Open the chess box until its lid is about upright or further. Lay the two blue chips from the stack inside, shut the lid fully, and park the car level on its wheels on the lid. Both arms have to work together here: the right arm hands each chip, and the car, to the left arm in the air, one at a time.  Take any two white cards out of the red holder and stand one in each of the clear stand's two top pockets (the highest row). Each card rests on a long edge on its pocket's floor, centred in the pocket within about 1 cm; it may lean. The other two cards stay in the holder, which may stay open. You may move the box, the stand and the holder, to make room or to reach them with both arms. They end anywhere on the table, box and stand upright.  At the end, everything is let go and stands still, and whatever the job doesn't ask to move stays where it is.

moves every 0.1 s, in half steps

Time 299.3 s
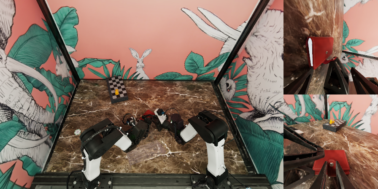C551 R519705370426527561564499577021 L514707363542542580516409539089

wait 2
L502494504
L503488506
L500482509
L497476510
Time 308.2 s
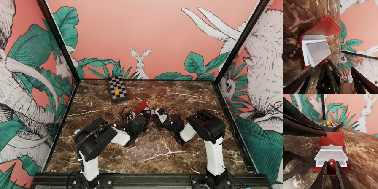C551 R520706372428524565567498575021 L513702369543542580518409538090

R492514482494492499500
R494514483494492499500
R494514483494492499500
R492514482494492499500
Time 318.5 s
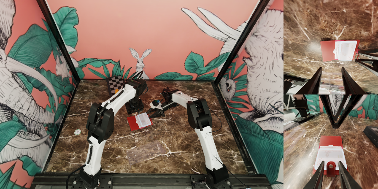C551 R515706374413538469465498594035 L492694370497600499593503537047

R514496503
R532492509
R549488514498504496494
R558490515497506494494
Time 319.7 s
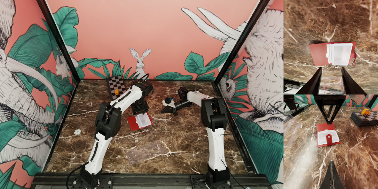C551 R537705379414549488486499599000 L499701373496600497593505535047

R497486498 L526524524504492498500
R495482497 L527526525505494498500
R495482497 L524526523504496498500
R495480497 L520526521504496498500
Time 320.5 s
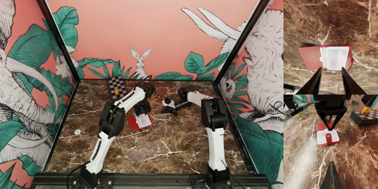C551 R537706379414550488486499599000 L503706375496600497593505536047

R495480497 L515526518
R497484498 L512524516
R498492499 L509514517504496498500
L508508518505496498500
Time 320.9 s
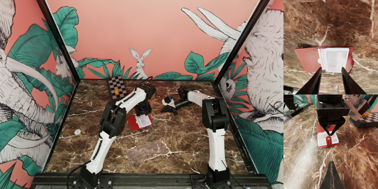C551 R536703379414550489486498599000 L504708375495600497593505536047

R501504498 L506508517504496498500
R501504498 L507508516504496498500
R501504498 L507508516504496498500
L506508517504496498500
L507508516504496498500
L507508516504496498500
L507508516504496498500
L506508517504496498500
L507508516504496498500
L506506515
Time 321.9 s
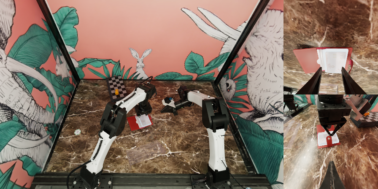C551 R536703379414550489486498599000 L504709375496600497593505537047

L505506512
L505506512
L505506512
L505504512
L505504512
L505506512
L503506511
L503506511
L503506511
L503506511
L505516507504498498492
L507524504504498498492
L506524501
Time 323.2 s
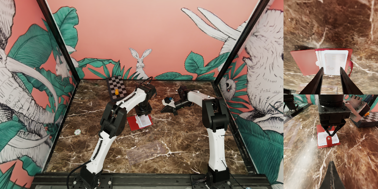C551 R536703379414550489486498599000 L504711375496600497593505537039

L507520499
L511514501505498496500
L509516500505498496500
L508508502505498496500
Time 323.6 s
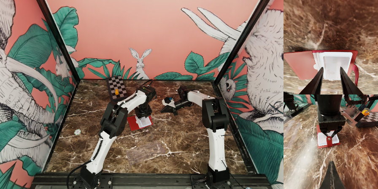C551 R536703379414550489486498599000 L505714374496600497593505537039

L508498507505498496500
L508494507505498496500
L508494507505498496500
L508498507505498496500
L508502507505498496500
L508504507505498496500
L508508507505498496500
L506510506505498496500
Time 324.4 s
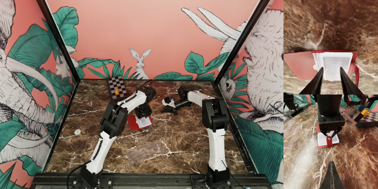C551 R536703379414550489486498599000 L505715374496600497593505537039

L506512506
L504512505
L504512505
L504512505
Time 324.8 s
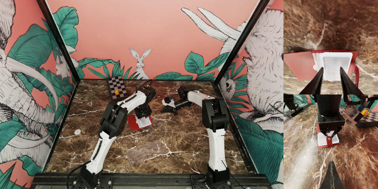C551 R536703379414550489486498599000 L505715374497600498593504537039

L504512505
L504512505
L504512505
L504512505
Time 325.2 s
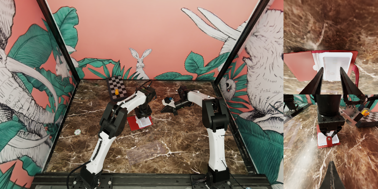C551 R536703379414550489486498599000 L505715374497600498593504537039

L504512505
L504512505
L504512505
L504512505
L504512505
L504512505
L504512505
L504512505
L498524496498500503500
L493534489494500506500
L488542484492500507500
L486548480489498507500
L486546480489500507500
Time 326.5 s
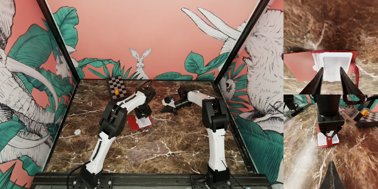C551 R536703379414550489486498599000 L505715374498600499593503538039

L486546480489500507500
L488546481488500509500
L489546482488500509494
L493546484488500509494
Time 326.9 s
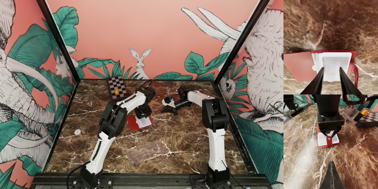C551 R536703379414550489486498599000 L505715374498600499593502538037

L491546483488500509500
L489546482488500509500
L489546482488500509500
L489546482488500509500
L493534489491500508500
L497522494494500506500
L497522494494500506500
L497522494494500506500
L495522493494500506500
L497522494494500506500
L497522494494500506500
L497522494494500506500
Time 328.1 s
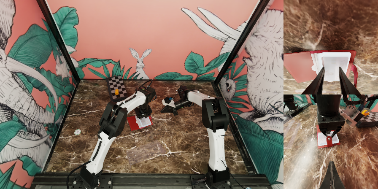C551 R536703379414550489486498599000 L505715374498600499593502538034

L497522494494500506500
L497522494495500504500
L497522494495500504500
L497522494495500504500
L497522494495500504500
L497522494495500504500
L495522493495500504500
L497522494495500504500
L497522494495500504500
L484546479489500507500
L474570465483500509500
L464590454480500512500
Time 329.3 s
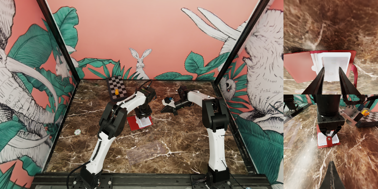C551 R536703379414550489486498599000 L505715374499600500593501538034

L466588455479500513500
L467586456476500514500
L469584457475500516500
L469582457475500516500
L469584457475500516500
L463584456475500516508
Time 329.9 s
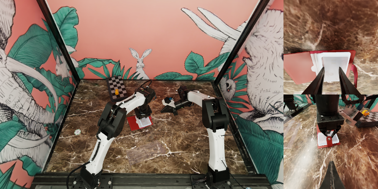C551 R536703379414550489486498599000 L505715374500600502593499538034

L459584454475500516508
L461584455475500516506
L459584451474500517500
L459584451473500519500
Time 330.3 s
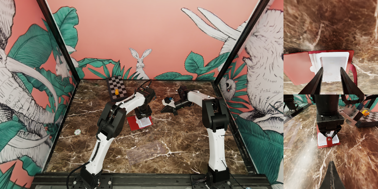C551 R536703379414550489486498599000 L506715374502600503593497538041

L459584451473500519500
L473548471482500511500
L488510489494500503500
L486514488494500503500
L486518485491500504500
L485518487491500504500
L485518487491500504500
L485518487493500505500
L485518487493500505500
L485518487493500505500
L485518487491500504500
L485518487491500504500
L485518487491500504500
L485518487493500505500
L485518487493500505500
L485518487493500505500
L485518487491500504500
L485518487491500504500
L483534481487500507500
L480550475482500511500
L473550471481500512500
L463550468480500514500
L456550464479500518500
L449550460478498519500
L442550456475498520500
L434550451473498524500
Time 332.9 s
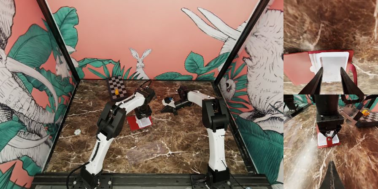C551 R536703379414550489486498599000 L506715374502600503593497538041

L435552452473498524500
L436552450473498524500
L436552450473498524500
L435552452473498524500
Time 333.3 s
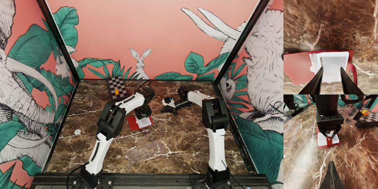C551 R536703379414550489486498599000 L506715374503600504593496538041

L460534468481500512500
L483516486491500504500
L483516486491500504500
L481518485491500504500
L480518486491500504500
L480518486491500504500
L480518486490500506500
L480518486490500506500
L480518486491500504500
L480518486491500504500
L480518486490500506500
L480518486490500506500
L480518486490500506500
L480518486490500506500
L480518486493500505500
L480518486493500505500
L480518486490500506500
L480518486490500506500
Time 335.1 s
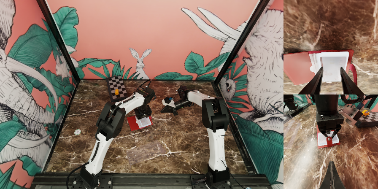C551 R536703379414550489486498599000 L506715374503600504592495538041

L480518486490500506500
L477536480484500512500
L477550476479500516500
L476560470478500519500
L475564467478500519500
L474564469479500518500
